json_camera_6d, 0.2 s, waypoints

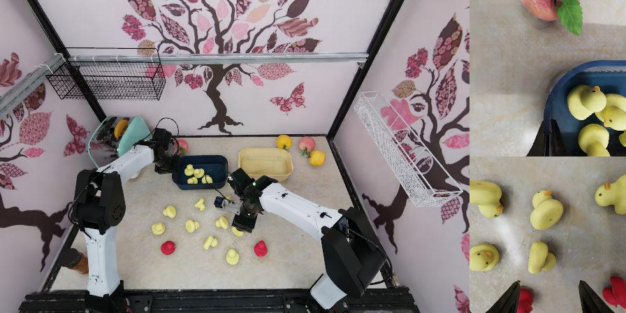R 27 228 745, -19 59 78, 28 -73 62, 63. L -266 58 931, 10 34 93, 99 -11 -7, 6. Camera 796, 0 -65 -76
{"right": {"position": [0.027, 0.228, 0.745], "rotation": [-0.940, -0.339, 0.030, 0.283, -0.730, 0.622], "gripper": 0.063}, "left": {"position": [-0.266, 0.058, 0.931], "rotation": [-0.076, -0.933, 0.353, 0.992, -0.106, -0.066], "gripper": 0.006}}

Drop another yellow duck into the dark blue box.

{"right": {"position": [0.035, 0.236, 0.738], "rotation": [-0.947, -0.322, 0.013, 0.258, -0.735, 0.627], "gripper": 0.064}, "left": {"position": [-0.266, 0.058, 0.931], "rotation": [-0.076, -0.932, 0.354, 0.992, -0.105, -0.065], "gripper": 0.000}}
